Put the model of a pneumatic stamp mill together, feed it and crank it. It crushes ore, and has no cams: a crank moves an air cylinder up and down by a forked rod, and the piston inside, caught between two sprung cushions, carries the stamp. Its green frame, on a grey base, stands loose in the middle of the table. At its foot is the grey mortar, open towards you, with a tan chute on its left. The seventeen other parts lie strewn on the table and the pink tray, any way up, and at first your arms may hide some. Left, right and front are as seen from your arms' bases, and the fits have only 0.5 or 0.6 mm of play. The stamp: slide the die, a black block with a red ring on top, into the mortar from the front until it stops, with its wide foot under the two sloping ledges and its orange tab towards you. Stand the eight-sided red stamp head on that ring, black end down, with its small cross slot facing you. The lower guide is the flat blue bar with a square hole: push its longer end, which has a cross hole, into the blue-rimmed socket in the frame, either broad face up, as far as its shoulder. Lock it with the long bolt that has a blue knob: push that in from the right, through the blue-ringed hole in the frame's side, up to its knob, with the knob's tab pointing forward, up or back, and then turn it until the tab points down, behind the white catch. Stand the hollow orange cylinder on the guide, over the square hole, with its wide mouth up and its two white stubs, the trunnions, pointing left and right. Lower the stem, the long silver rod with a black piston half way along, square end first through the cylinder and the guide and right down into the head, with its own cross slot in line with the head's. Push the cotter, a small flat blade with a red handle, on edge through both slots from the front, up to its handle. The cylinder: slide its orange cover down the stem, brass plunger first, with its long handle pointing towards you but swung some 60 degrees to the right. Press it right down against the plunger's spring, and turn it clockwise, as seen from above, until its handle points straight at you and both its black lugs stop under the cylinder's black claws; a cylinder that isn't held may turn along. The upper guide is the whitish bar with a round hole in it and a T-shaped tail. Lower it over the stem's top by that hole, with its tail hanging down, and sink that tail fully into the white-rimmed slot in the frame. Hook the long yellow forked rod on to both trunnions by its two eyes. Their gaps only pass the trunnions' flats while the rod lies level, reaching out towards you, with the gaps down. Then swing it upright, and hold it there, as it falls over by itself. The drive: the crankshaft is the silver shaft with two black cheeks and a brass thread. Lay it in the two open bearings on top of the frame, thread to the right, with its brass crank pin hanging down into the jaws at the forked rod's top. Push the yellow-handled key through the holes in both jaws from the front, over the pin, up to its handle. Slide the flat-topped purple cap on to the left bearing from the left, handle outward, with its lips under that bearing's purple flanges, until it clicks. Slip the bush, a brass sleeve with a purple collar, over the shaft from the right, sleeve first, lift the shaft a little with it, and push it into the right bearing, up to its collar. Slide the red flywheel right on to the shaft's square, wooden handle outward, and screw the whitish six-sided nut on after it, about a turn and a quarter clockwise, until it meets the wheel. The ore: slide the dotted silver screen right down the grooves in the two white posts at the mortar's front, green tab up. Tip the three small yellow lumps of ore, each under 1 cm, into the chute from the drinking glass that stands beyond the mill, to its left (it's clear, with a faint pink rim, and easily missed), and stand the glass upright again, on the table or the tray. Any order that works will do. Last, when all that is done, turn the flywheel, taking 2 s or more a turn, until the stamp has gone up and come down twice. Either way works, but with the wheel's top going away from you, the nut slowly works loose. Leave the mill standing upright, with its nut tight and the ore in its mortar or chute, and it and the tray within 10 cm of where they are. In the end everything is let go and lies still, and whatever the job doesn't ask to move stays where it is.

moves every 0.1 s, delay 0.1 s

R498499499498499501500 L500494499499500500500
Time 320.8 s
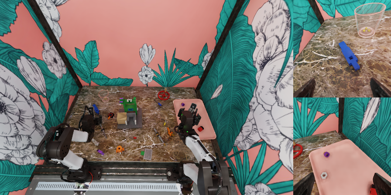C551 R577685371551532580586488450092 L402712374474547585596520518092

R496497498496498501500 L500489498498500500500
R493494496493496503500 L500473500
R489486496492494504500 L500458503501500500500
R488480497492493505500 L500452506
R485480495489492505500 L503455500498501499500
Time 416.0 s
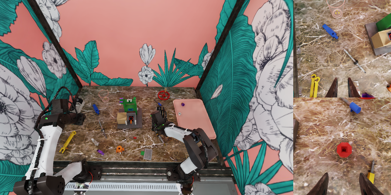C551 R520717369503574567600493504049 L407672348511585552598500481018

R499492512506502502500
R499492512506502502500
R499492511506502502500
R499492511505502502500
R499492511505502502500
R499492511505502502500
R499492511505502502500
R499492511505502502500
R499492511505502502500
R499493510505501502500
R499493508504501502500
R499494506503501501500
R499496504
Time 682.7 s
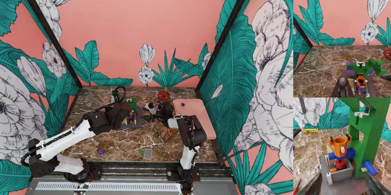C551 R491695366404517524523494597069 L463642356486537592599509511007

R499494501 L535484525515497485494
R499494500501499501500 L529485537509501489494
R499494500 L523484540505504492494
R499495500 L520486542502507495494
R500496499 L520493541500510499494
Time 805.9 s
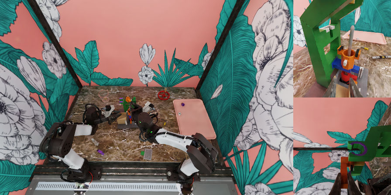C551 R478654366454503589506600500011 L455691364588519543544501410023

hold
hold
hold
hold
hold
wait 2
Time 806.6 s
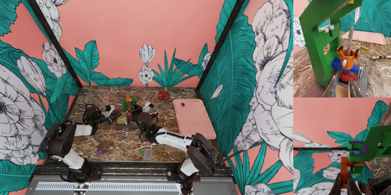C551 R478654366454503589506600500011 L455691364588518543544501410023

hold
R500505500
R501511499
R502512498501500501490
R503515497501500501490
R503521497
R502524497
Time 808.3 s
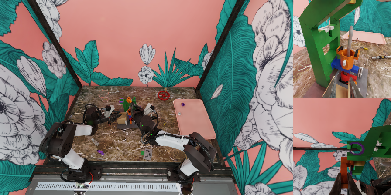C551 R480655365454495589499600505011 L455691364588518543544501410023

R499527500496500495490
R499527500496500495490
R499527500496500495490
R498527500496500495490
R498527500496500495490
R498527500496500495490
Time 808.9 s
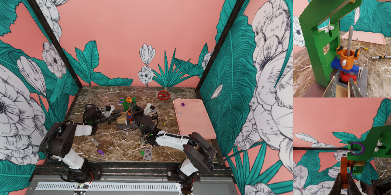C551 R480654365454494589498600506011 L455691364588518543543501410023

R498527500496500495490
R499527500496500494490
R498528500495500494490
R500500500500500500490
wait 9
R500500500
hold
hold
hold
hold
hold
hold
R500503500499500498490
R499506500498500497490
R499509500497500496490
R498512501496500495490
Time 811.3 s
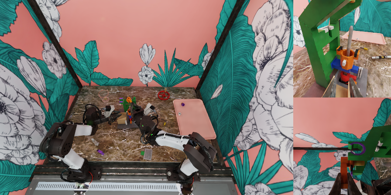C551 R480654365454494589498600506011 L455691364588518543543501410023

R498514501496500495490
R498514500497500495490
R498511500497500496490
R498513500498500497490
R499516500498500497490
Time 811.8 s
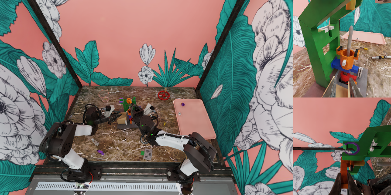C551 R480657365454498589501600504011 L455691364588518543543501410023

R499515500498500497490
R498517500498500497490
R499520500498500497490
R499519500498500497490
R498520500498500497490
R498521500497500496490
R498522500497500496490
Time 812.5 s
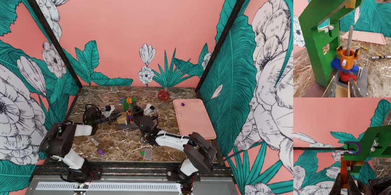C551 R480656365454497589501600504011 L455691364588518543543501410023

R499522500497500496490
R499522500497500496490
R498522500497500496490
R498521500497500496490
R499522500497500496490
R499522500497500496490
R498522500497500496490
R499522500497500496490
R499522500497500496490
R500500500500500500490
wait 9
R500500500
hold
hold
hold
hold
hold
hold
R500502500
R500504500499500499490
R499507500
R499509500498501498490
R499511500498501498490
R499512500497501498490
R499512500497500498490
R499512500497500498490
R500512500497500498490
R499512500498500498490
R499512500498500498490
R499511499498500498490
R499512500498501498490
R499511500498501498490
R499511500498501498490
R500511500498500498490
R500511500498500498490
R500511500498500498490
R499511499498500498490
R499511500498500498490
R499511500498501498490
R500511500498501498490
R499511500498500498490
R500511500498500498490
R500511500498500498490
R499511500498500498490
R499511500498500498490
R499511500498500498490
R500511500498501498490
R499511500498500498490
R500511500498500498490
R500511500498500498490
R499511500498500498490
R499511500498500498490
R500511500498500498490
R500511500498500498490
R499511500498500498490
R499511500498500498490
R500511500498500498490
R500511500498501498490
R499511500498501498490
R499511500498500498490
R500511500498500498490
R500511500498500498490
R499511500498500498490
R499511500498500498490
R499511500498500498490
R500511500498500498490
R500511500498500498490
R500511500498500498490
R499511500498500498490
R499511500498500498490
R499510500
R500510500
R500509500
R500510500
R500509500
R500509500
R500509500
R500509500
R499509500
R499509500
R500509500
R500509500
R500509500
R499509500
R500509500
R500508500
R500507500
R499506500
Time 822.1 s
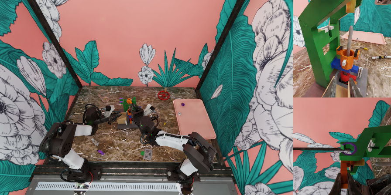C551 R480657365454498589502600503011 L455691364589518543543501410023

R499506500
R499505501
R500507501
R500510500
R499511500
R499510500
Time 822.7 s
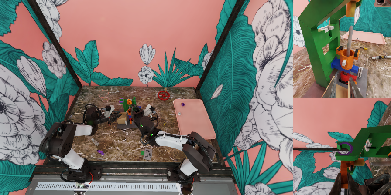C551 R480660365454500589503600502011 L455691364589518543543501410023

R500503500
R500499500
R500495500
R500495500
R500496500
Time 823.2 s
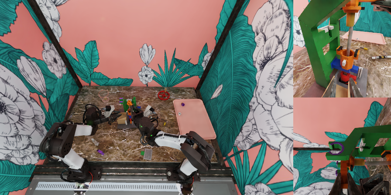C551 R480662365454501589505600501011 L455691364589518543543501410023

R500496500
R499496499
R499497499
R500498500
hold
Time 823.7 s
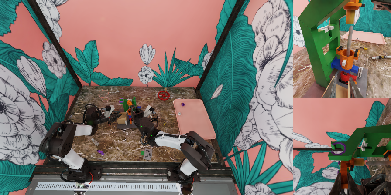C551 R480661365454500589503600502011 L455691364589518543543501410023

hold
hold
R499501499
R499501499500500499490
hold
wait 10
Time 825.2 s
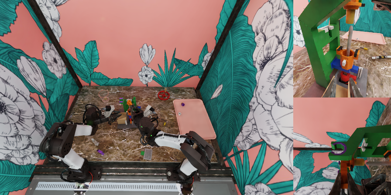C551 R480661365454500589503600502011 L455691364589518543543501410023

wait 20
R500501500
R500503500
R500505500
R500508500500499500490
R500510500
R500512499
R500511500
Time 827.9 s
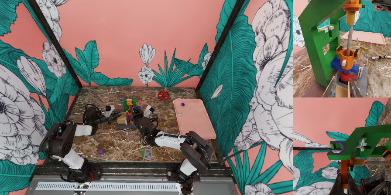C551 R480662365454500589504600502011 L455691364589518543543501410023

R500508500
R500506500
R500506500
R500506500
R500507500
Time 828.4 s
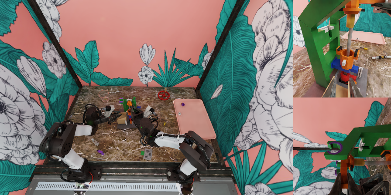C551 R480663365454500589504600502011 L455691364589518543543501410023

R500507500
R500506500
R500504500
R500504500
R500504500
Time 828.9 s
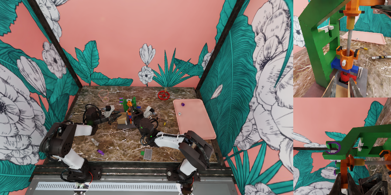C551 R480664365454500589504600502011 L455691364589518543543501410023

R500503500
hold
hold
hold
hold
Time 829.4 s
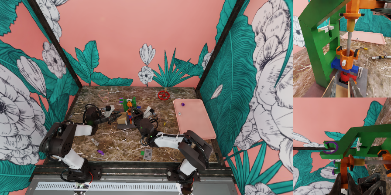C551 R480665365454500589504600502011 L455691364589518543543501410023

hold
R499503501499500499490
R499506502
R498508503498500498490
R498509503497500498490
R499507502
R498507502
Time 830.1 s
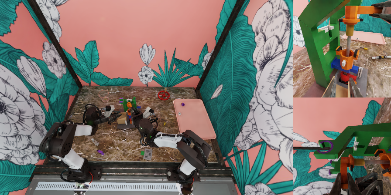C551 R479667365453502588506600501011 L455691364589518543543501410023

R498509502497500499490
R498510503496500498490
R498508503496500499490
R498509503496500498490
R497510503496500498490
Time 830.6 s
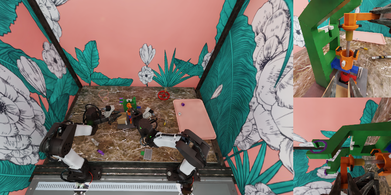C551 R478669365453504588507600499011 L455691364589518543543501410023

R497509503496500498490
R498506503497500499490
R498505503
R498505503
R498505503
R498505503
R498505503
R498505503
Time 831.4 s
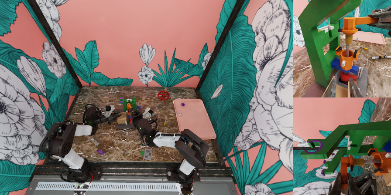C551 R478671366453505588507600498011 L455691364589518543543501410023

R499504502
R499503501
R499502500
R499502500
R500502500
R500502500
R500502500
R500502500
R500502500
R499502500
R500502500
